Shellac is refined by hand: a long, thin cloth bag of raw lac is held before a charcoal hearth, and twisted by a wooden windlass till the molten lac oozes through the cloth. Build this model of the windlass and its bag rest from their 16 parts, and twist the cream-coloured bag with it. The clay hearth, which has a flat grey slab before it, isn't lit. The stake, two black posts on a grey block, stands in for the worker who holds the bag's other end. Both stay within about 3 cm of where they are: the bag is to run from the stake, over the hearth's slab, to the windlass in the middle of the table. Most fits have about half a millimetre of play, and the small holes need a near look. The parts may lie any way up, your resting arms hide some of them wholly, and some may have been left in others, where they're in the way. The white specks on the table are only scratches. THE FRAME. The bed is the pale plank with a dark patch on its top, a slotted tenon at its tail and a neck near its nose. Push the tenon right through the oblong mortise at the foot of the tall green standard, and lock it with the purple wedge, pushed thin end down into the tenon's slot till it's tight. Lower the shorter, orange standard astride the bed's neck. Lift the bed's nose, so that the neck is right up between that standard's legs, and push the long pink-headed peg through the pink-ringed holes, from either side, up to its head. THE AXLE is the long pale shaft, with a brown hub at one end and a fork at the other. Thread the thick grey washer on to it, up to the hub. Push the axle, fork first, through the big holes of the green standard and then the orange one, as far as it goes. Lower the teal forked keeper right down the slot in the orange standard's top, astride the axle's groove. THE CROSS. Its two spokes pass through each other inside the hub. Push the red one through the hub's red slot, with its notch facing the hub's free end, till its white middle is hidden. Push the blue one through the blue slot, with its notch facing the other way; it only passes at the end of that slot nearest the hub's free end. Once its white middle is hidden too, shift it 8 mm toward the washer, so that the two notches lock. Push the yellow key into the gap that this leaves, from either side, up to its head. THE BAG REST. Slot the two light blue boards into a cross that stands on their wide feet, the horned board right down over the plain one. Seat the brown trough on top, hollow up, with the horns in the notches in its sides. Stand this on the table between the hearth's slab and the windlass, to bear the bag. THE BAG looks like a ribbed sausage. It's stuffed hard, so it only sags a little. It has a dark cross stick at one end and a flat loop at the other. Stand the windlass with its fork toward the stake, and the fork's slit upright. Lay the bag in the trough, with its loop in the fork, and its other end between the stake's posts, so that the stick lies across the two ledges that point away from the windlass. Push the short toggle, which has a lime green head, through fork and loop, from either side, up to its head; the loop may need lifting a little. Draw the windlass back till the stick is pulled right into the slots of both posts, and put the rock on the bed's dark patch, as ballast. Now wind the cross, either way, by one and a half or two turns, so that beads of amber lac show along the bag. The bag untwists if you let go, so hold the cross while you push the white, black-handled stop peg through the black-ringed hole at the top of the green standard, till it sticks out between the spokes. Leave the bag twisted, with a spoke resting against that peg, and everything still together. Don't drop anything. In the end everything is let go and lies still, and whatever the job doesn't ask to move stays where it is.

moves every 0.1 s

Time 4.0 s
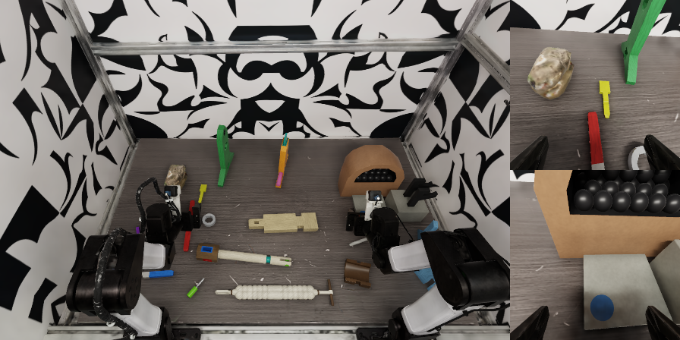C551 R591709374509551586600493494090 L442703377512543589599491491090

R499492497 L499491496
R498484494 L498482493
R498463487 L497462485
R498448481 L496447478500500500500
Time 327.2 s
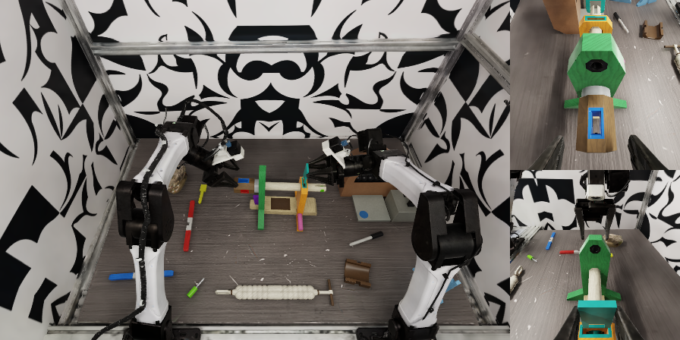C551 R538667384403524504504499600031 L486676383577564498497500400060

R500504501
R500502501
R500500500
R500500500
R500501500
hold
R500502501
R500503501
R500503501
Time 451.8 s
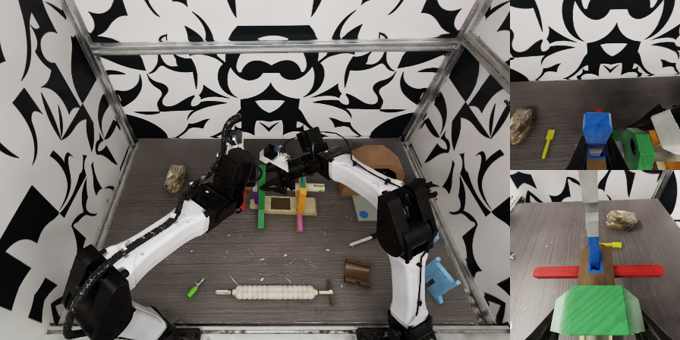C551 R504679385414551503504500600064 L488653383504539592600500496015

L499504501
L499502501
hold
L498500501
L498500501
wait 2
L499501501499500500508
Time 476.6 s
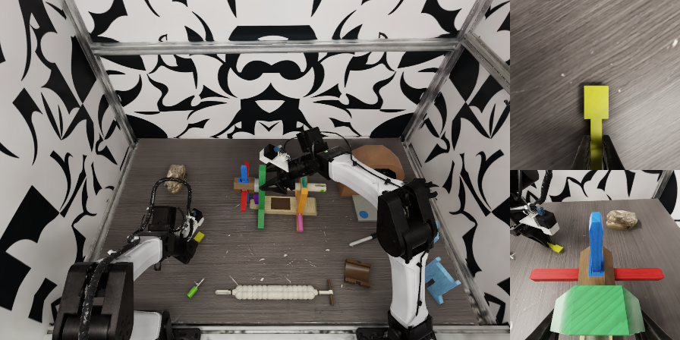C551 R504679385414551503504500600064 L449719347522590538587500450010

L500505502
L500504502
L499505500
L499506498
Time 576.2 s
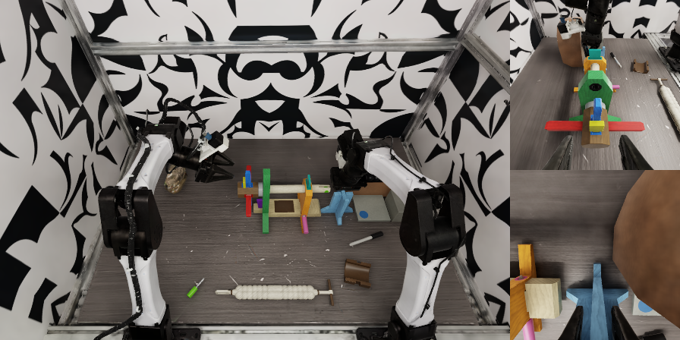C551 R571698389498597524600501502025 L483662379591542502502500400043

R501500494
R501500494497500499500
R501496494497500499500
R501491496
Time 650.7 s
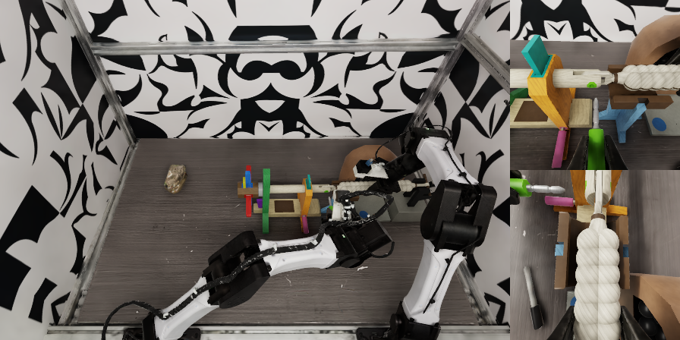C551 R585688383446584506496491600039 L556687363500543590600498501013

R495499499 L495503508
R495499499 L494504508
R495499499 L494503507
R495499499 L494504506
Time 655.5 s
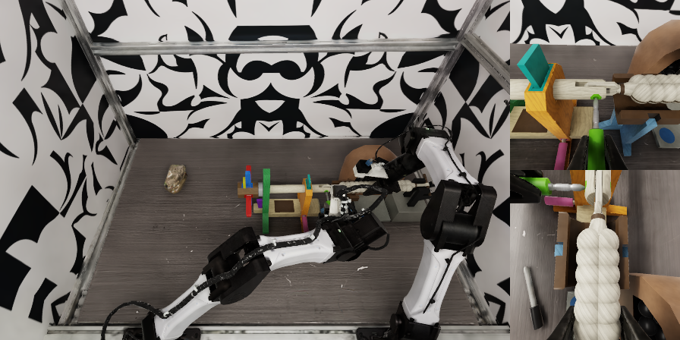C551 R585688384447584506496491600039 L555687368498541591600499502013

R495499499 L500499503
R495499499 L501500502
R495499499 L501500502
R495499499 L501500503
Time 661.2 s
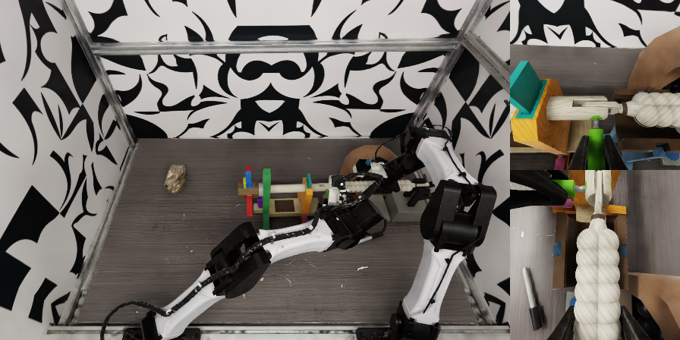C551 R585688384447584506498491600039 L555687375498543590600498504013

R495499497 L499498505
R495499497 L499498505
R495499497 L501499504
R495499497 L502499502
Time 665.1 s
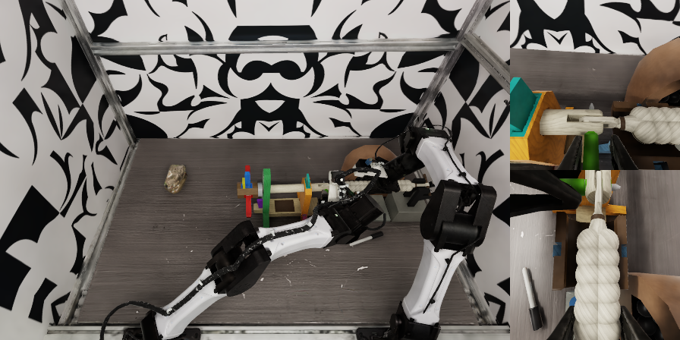C551 R585688384447584506498491600039 L556685378498541591600496504025

R495499497 L496505498498500503500
R495499497 L496506498498500503500
R495499497 L497503489498500503500
R495499497 L499501480498500503500
R495499497 L499500481
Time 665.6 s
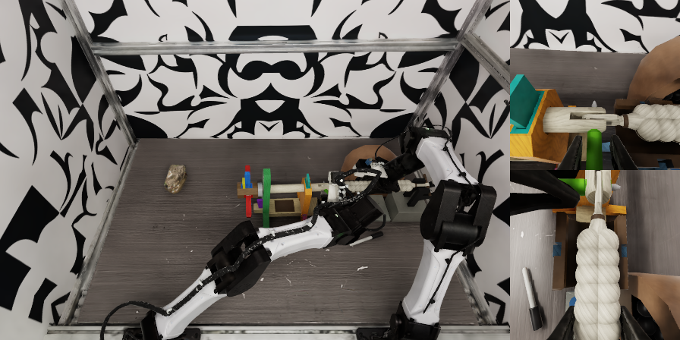C551 R585688384447584506498491600039 L555685377497541591600498505025

R495499497 L499497478
R495499497 L499494477
R495499497 L497492478
R495499497 L495489480
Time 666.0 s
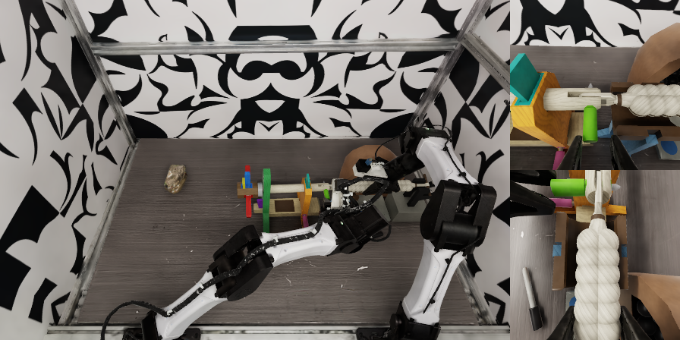C551 R585688384447584506498491600039 L556687371496542591600500504025

R495499497 L495487483
R495500497 L495485485
R495499497 L495485488
R495500497 L495487490
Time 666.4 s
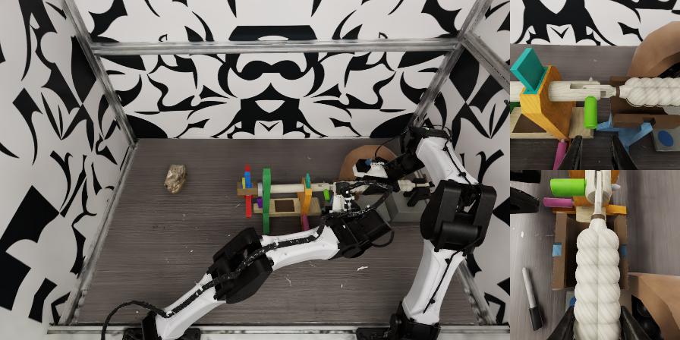C551 R585688384447584506498491600039 L556686368496542590600500504025

R495499497 L495488492
R496500497 L495488493
R497500497 L495488494
R498502497 L495488494
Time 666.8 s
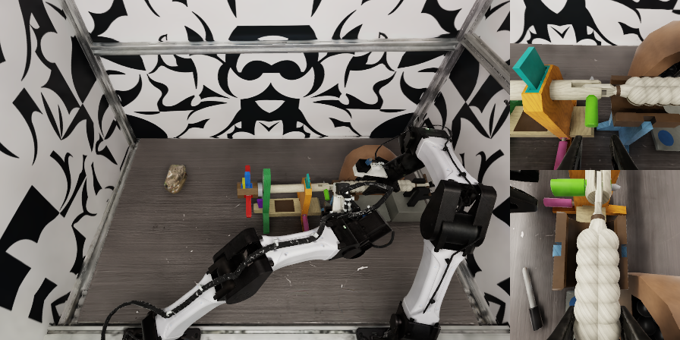C551 R585688384447584506498491600039 L556686368496542590600500505025

R498503497 L496488494
R499504497 L497488495
R500505497 L498492497
R500505497 L499499498
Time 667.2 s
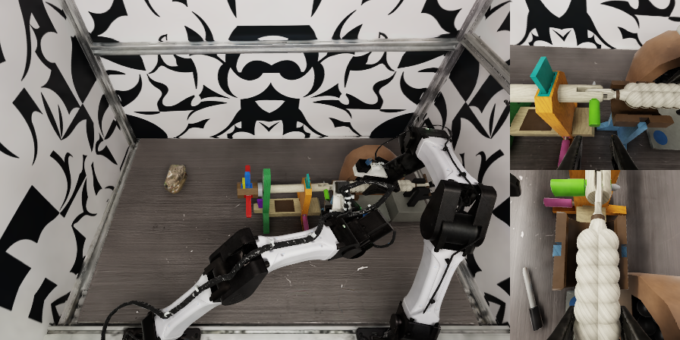C551 R585688384447584506498491600039 L555682367497542591600498505025

R500505497 L499504500
R500505497 L500505500
R500505497 L500504500
R499505497 L500504500
R500505497 L500504500
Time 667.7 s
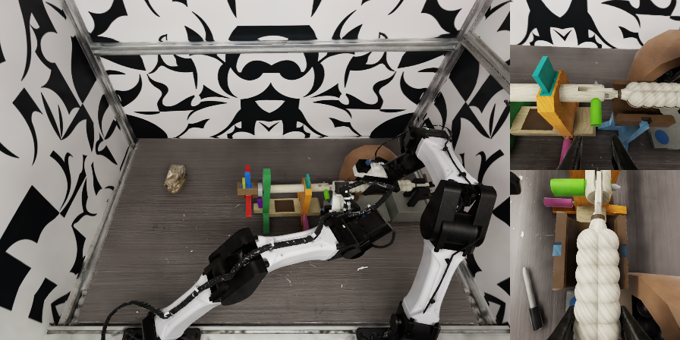C551 R585688384447584506498491600039 L555682366496542591600499505025

R500505497 L501503500
R500505497 L501502501
R499505497
R499505497
R500505497
R500504497
R499504497
R499504497
R500504497
R500504497
R500504497
R499502499
R498500500500499500490
R499500500500499500514
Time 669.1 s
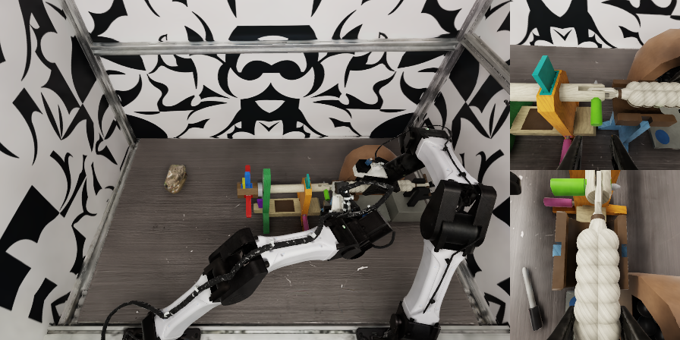C551 R585688384446584506497491600039 L555682366496542591600499505025

R499500500500499500514
R499501500500500500511
R515505499499502495500
R523508498498504494500
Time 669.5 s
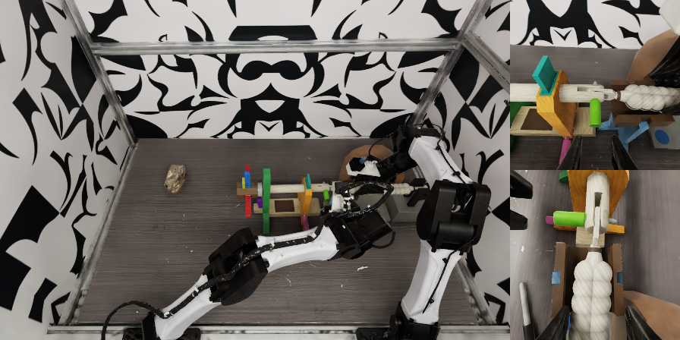C551 R578686385441581506494489599051 L555683367496542591600498505025

R523508498498504493500
R525501497498503493500
R524494496498502493500
R526481495498500494500
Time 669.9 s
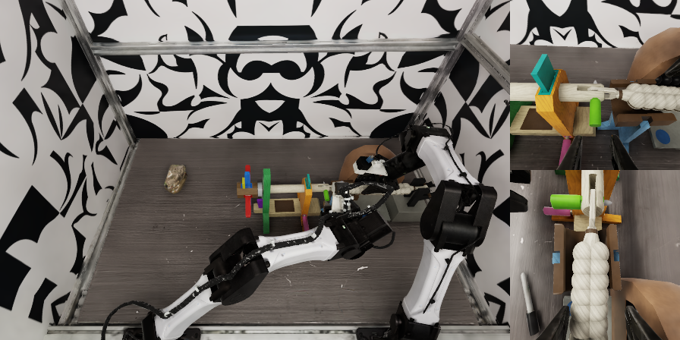C551 R584684385443582509497488599051 L555683367496542591600499505025

R527473494498500496500
R519484491496499497500
R510502488492499498500
R502516488489498498500
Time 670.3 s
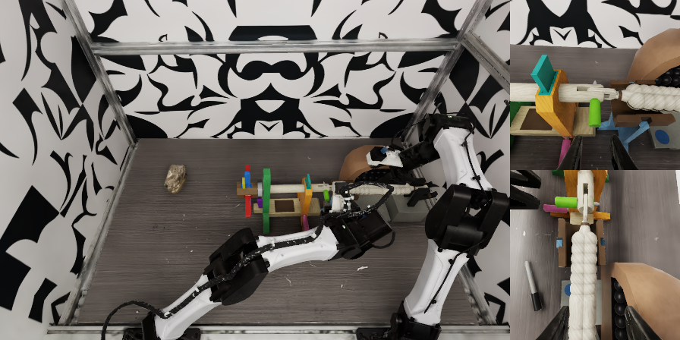C551 R590674385445582513498483599051 L555683367496542591600498505025

R502517492491498498500
R502516495492499498500
R502515496494499497500
R502512497495499497500
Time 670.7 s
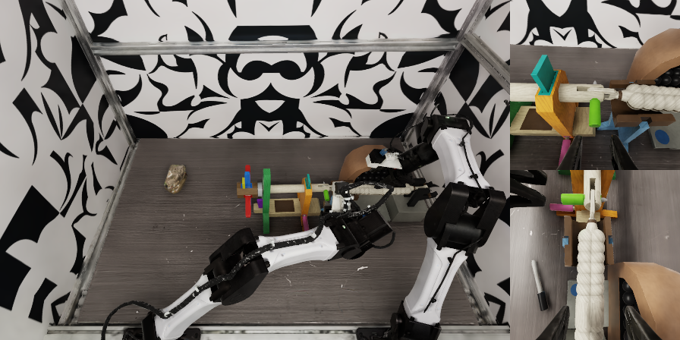C551 R590677384445583508498488599051 L555683367496542591600498505025

R501507498497499498500
R500504498
hold
hold
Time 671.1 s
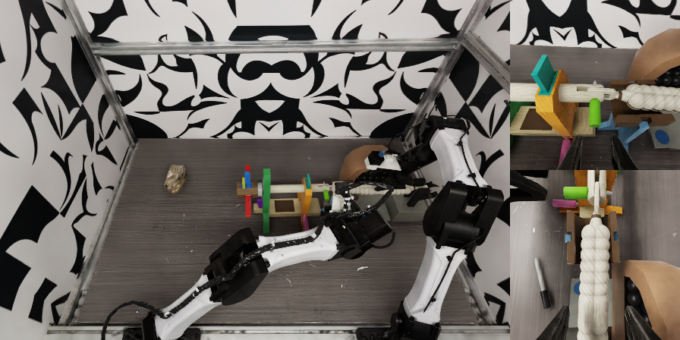C551 R590679383446584506497491600051 L555683367496542591600498505025

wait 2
L492497497500502503500
L484494495499504506500
L471490490498507512500
L463476486497510514500
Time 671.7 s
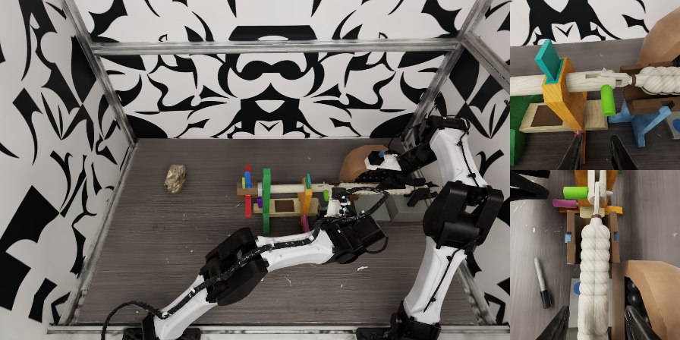C551 R590679383446584506497491600051 L550687364494544590599510501025

L471467488499510509500
L473465490499512510500
L472473493498513513500
L470485495496514519500
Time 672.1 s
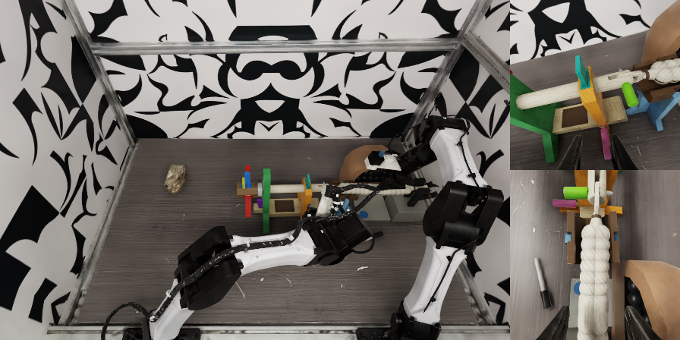C551 R590679383446584506497491600051 L541680361498545589597523490025

L471488499495515521500
L477489503495515521500
L480491504495516521500
L483493506496517521508
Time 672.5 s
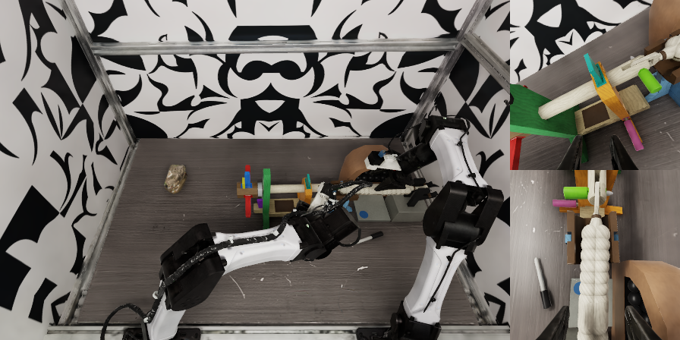C551 R590679383446584506497491600051 L534679362499550587587543476027

L484495506495517522508
L485495507496517522508
L486494508496517521500
L486495507495517521505
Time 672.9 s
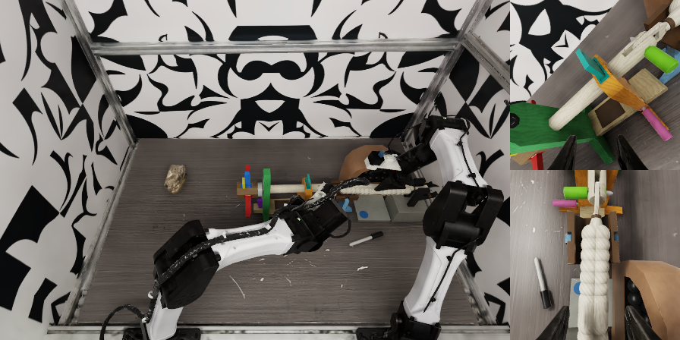C551 R590679383446584506497491600051 L530681365500554584570560462037

L486494508495517521500
L486494507495517521500
L485494506495517522500
L485493506495517522506
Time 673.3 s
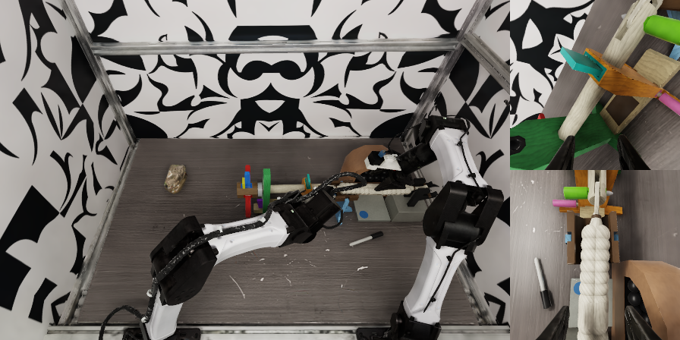C551 R590679383446584506497491600051 L527683369499558581549571450041

L485492506495517522506
L486491506496516520500
L488489505496515517500
L491488504497513514500
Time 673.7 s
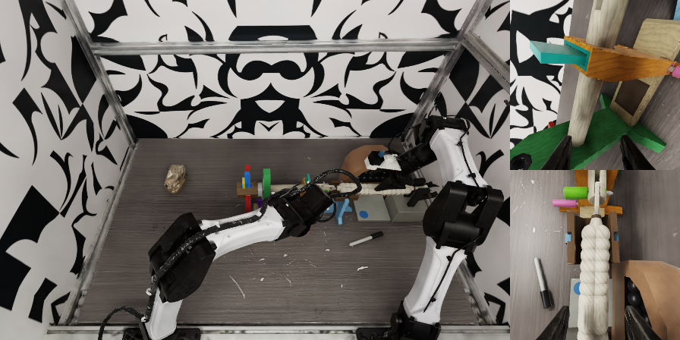C551 R590679383446584506497491600051 L522685371497562579524577441045

L492487504497512512500
L492487504498511511500
L492488505498511511500
L493488503498509509500
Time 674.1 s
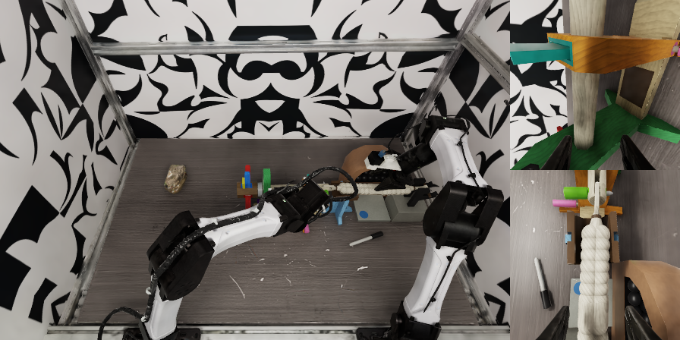C551 R590679383446584506497491600051 L520685373495563577508577437045

L496488501499506505500
L498488500499504501500
L498489499
L498489499
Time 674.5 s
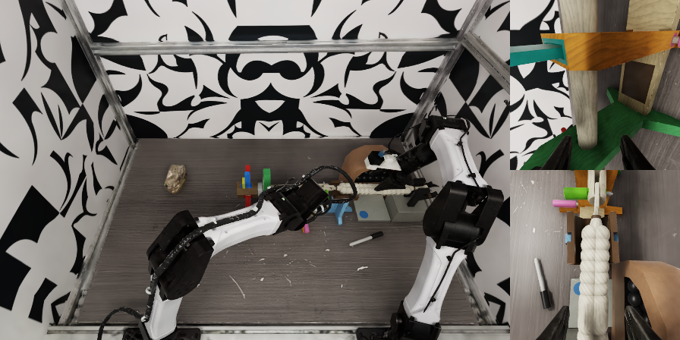C551 R590679383446584506497491600051 L520685373495564577501577436045

L498489499
L498489499500501497500
L499489499501500497500
L500491500
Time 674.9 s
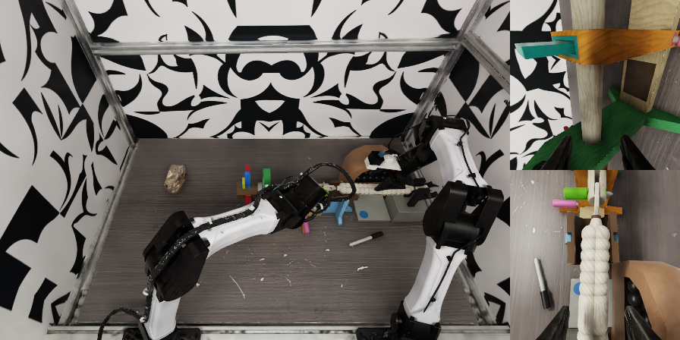C551 R590679383446584506497491600051 L519682373497564577502577436045

L500497500
hold
L500502500
L500502500
L500502500
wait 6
L500505504
L500507508
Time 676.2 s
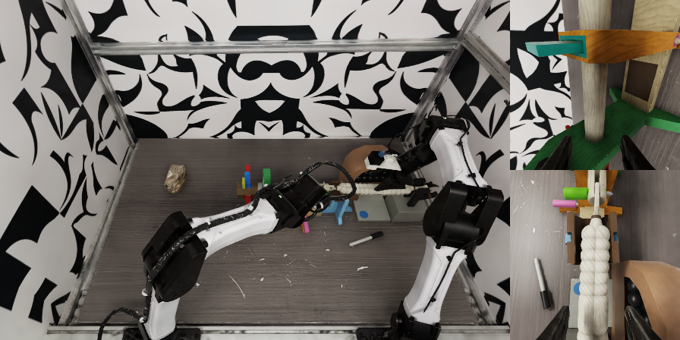C551 R590679383446584506497491600051 L519682373497564577503577436045

L499511514
L501514517
L503516517
L505516515
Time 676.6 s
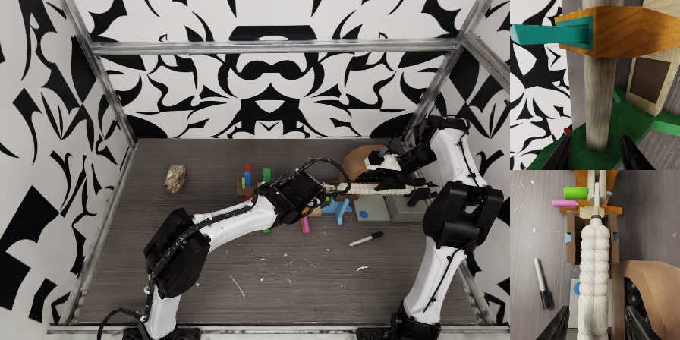C551 R590679383446584506497491600051 L517684377496564577504577436045

L507512512501502500500
L507510511
L506510511
L505511511
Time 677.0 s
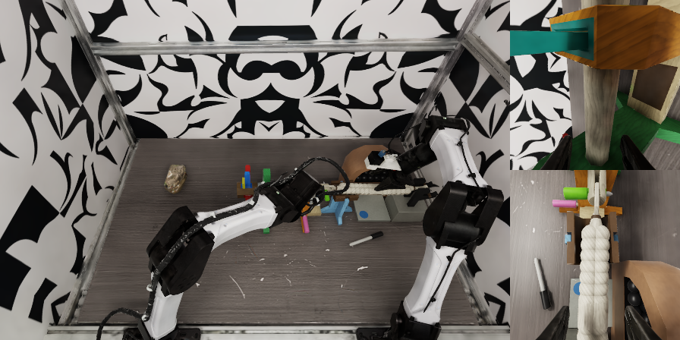C551 R590679383446584506497491600051 L518686379496564577505577437045

L504512512
L505511509
L505509507
L504507505
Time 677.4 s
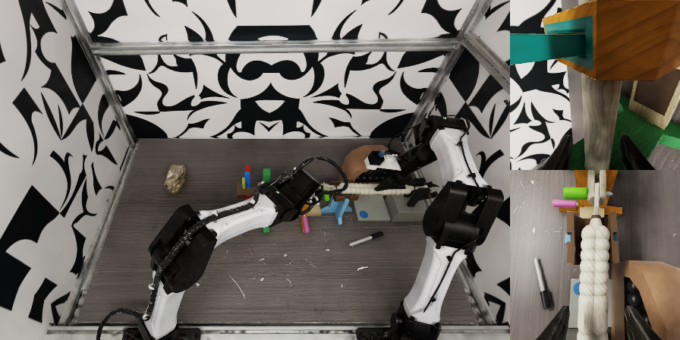C551 R590679383446584506497491600051 L518687381497563577505577437045

L504506505
L504506505
L504507504
L503506503
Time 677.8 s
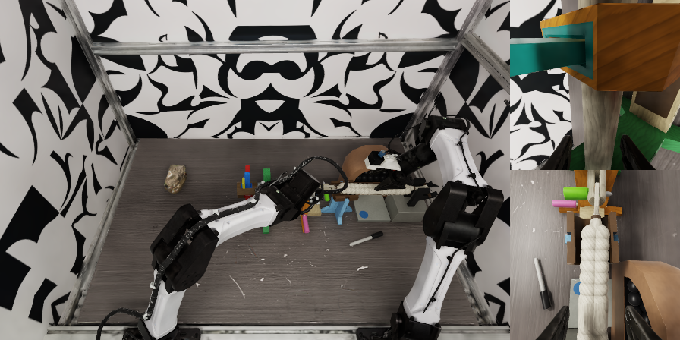C551 R590679383446584506497491600051 L519688382497563577504577437045

L502504501
hold
hold
hold
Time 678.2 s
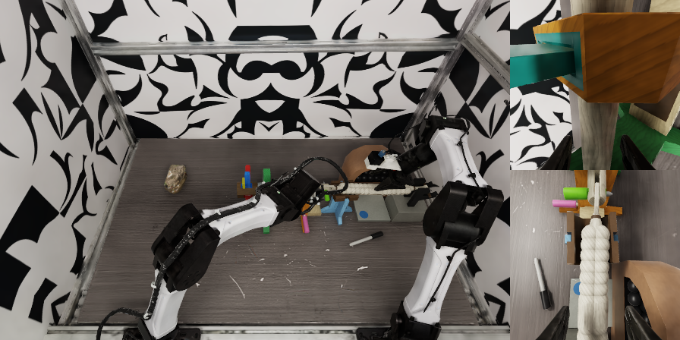C551 R590679383446584506497491600051 L519688382497563577504577437045

L500501500500500500467
L500501500500500500467
L499501500500500500482
L499500500500500500487
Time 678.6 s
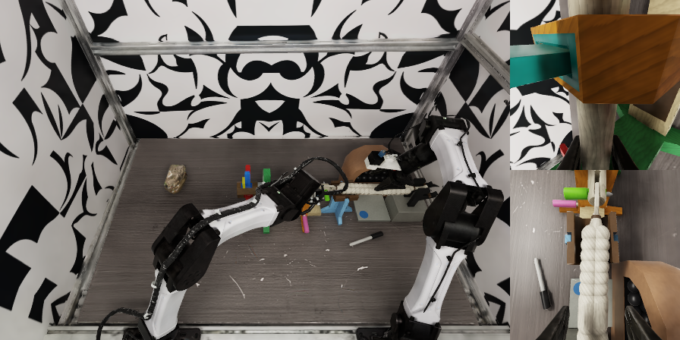C551 R590679383446584506497491600051 L519689382497564577503577436026

L499500500500500500487
L499500500500500500487
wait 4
L499496500
L499493500
L499486500
L498479500
L494478499
L491477499
L488477499
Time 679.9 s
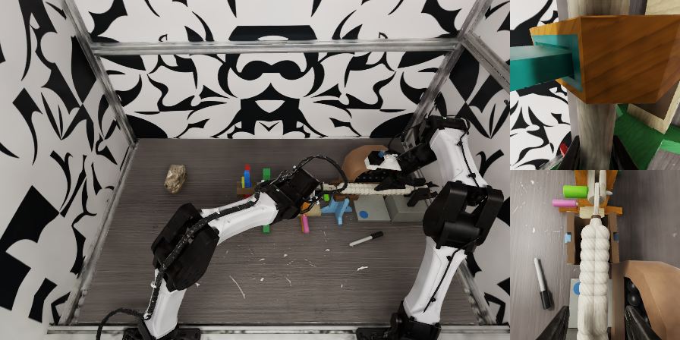C551 R590679383446584506497491600051 L519689382498565576503576435026

L484477498
L484481498503499500490
L484484499504498500490
L487488500504498500490
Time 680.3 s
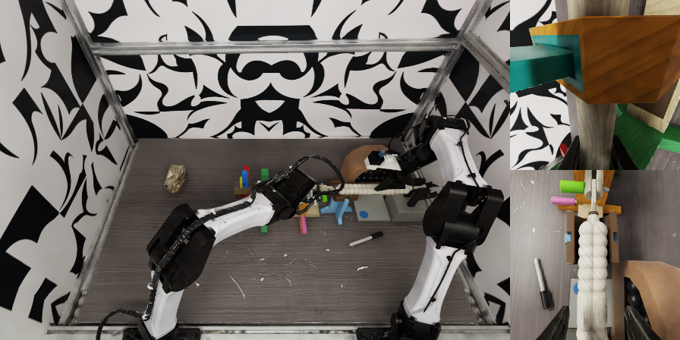C551 R590679383446584506497491600051 L517689381500566575502575434026

L488490500504498500490
L489492500503497500490
L489495500502497501490
L489499500502497501490
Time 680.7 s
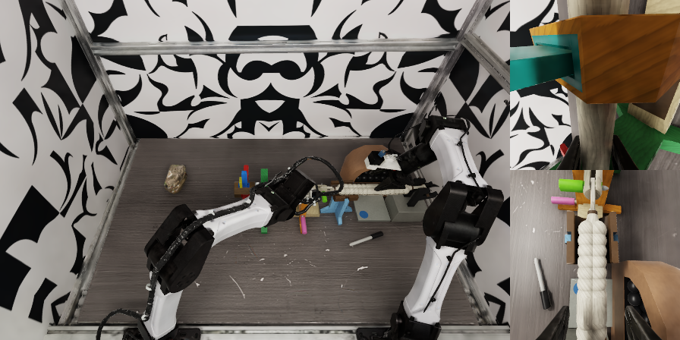C551 R590679383446584506497491600051 L517688381500564576502576436026

L489501500502497501490
L489501500501496501490
L490501500500496501490
L490501500500496501490
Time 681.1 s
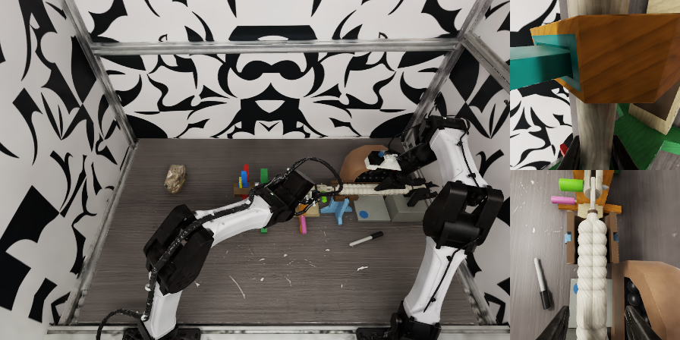C551 R590679383446584506497491600051 L517688382501563577502577437026

L490501500500496501490
L490501500500496501490
L490501500500496501490
L490501500500496501490
L490501500500497501490
L491501499500497501490
L491501499
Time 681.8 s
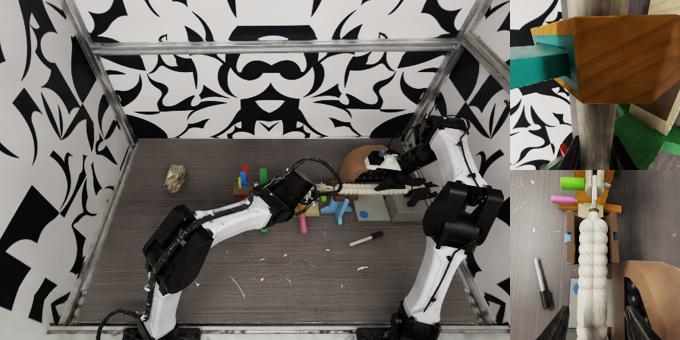C551 R590679383446584506497491600051 L516688382500563578504578437026

L492501499499498502490
L493501499
L494501499
L495502499
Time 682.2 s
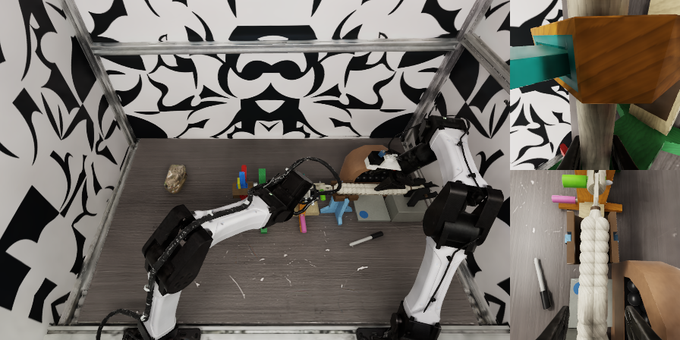C551 R590679383446584506497491600051 L516688382500563578505578437026

L495502499
L496501499
L498501499
hold
